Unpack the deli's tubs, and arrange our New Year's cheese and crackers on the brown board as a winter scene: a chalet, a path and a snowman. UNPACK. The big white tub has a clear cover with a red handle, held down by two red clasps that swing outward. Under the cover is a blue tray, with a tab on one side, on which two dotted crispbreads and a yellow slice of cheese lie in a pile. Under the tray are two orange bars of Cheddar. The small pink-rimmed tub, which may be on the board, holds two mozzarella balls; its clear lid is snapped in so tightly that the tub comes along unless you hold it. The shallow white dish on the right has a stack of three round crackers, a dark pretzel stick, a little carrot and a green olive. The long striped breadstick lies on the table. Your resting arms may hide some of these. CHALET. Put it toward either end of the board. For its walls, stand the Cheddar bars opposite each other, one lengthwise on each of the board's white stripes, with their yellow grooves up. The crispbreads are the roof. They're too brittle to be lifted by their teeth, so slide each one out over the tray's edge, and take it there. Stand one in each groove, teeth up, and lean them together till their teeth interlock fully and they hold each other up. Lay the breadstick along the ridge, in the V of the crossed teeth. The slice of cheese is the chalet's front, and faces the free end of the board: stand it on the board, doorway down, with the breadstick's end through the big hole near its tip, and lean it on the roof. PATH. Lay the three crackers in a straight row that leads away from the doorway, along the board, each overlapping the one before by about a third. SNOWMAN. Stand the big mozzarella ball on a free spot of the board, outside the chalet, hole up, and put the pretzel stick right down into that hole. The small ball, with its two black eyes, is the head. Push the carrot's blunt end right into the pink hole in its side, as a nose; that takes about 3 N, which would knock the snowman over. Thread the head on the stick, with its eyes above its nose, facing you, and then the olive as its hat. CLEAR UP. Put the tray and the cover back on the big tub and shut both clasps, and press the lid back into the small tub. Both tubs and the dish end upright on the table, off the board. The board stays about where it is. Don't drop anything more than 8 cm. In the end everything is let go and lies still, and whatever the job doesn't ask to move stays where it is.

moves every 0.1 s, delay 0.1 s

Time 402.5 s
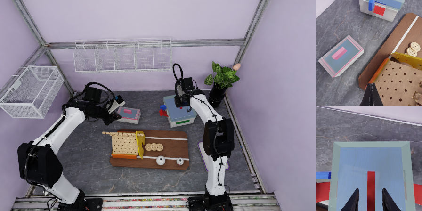C551 R533689411485582555597502525035 L453679374551578536558500418000

R506468496501498499494 L525512524500491503500
R509463495502497499500 L531512527501490503500
R507465497503497499500 L526511523501492503500
R514467496506494499480 L526512523501491502500
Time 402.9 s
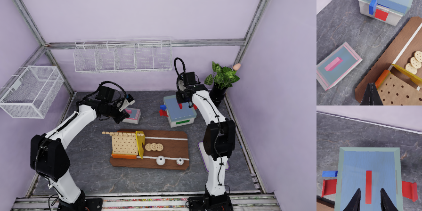C551 R535681411484582555597501526030 L462683379547580537561501421000

R520468494509492498480 L527511525502490502500
R527465492512490498489 L533512528503490502500
R522465494513491498500 L527511523502492501500
R518466499515489498490 L528511522502491501500
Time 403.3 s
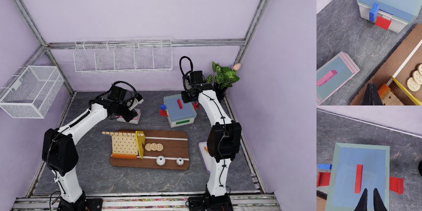C551 R543678409483581556595498531010 L472687383544581539565502424000

R516471502516487498490 L528511524503490500500
R519477502517486498500 L534512529504490500500
R515478503515489498500 L527512523503492500500
R516478506517489498500 L528513522503492500500
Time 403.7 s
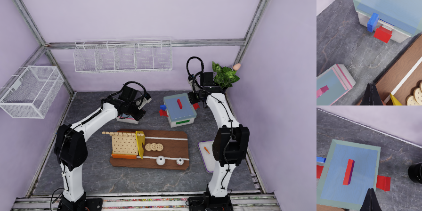C551 R550676408479577560592494540000 L482690388541581542568503427000

R515479508519487497500 L529514523503490499500
R518484507519485497500 L535514527504490499500
R513481507517488498500 L525513522504491499500
R516486510519487497500 L518519516503493500500
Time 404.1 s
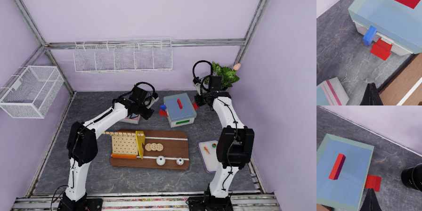C551 R557678409474572565587489547000 L492694393540580545572503431000

R517492512521485497500 L512524515503493500500
R515495510519485497500 L510523516503494499500
R517500515519486497500 L508529514502495500500
R515505521520485496500 L505530511502496500500
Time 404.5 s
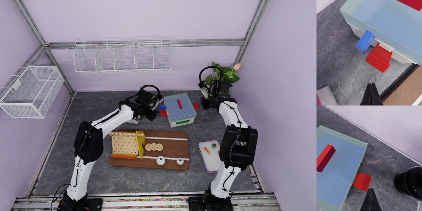C551 R565681410469565570582482554000 L497700395539580547574503433000

R514519523518484496500 L505532509503497500500
R509520518513487497500 L503529507502497501500
R506522516512489498500 L502523506501497501500
R503518517513489498500 L501515506
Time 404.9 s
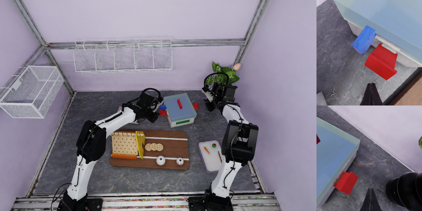C551 R571689415463557573576473560000 L498705396539579548575504434000

R501515516513490498500 L500511505
R500520511510493499500 L500511505
R497519506507495499500 L499512504
R495515505506496499500 L499512503
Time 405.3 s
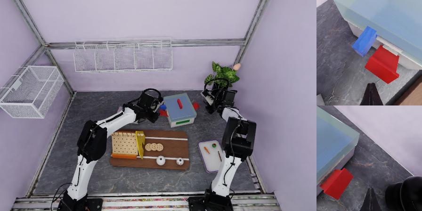C551 R572697418458552574571468563000 L499706397539578549575504435000

R495508506506497500500 L499510501
R495507505505497500500 L499506500
R494507504504498500500
R494508503503498501500
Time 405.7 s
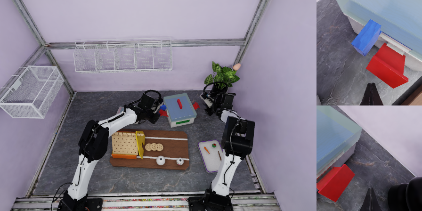C551 R572701418458551575570465563000 L498709398537579549576505436000

R494510502
R495510502
R494510502
R494509502
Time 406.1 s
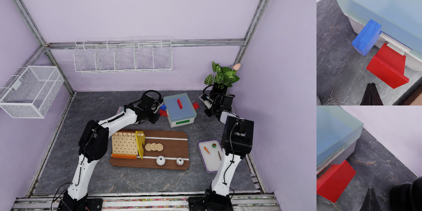C551 R572703418458550576570464562000 L498709398537579550577505436000

R494507502
R494505502
R494502502
R494501502
